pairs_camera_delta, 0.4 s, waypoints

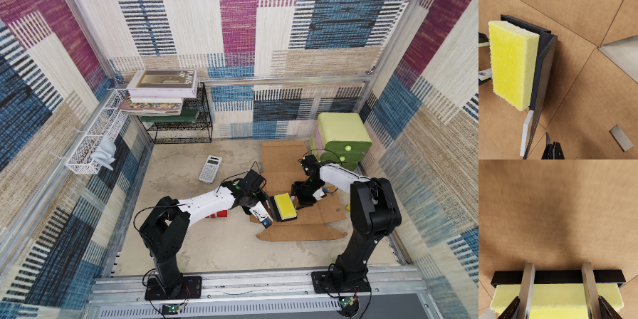R 252 191 914, -31 66 69, 19 75 -63, 59. L 93 189 862, 49 35 80, -75 64 18, 0. Camera 883, -3 -63 -78

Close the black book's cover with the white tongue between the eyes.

R: position x=+3 y=-10 z=+9 rotation rx=-0.6 ry=+1.5 rz=+1.9 grip=-41 | L: position x=+10 y=-4 z=+23 rotation rx=+0.0 ry=+0.9 rz=+0.3
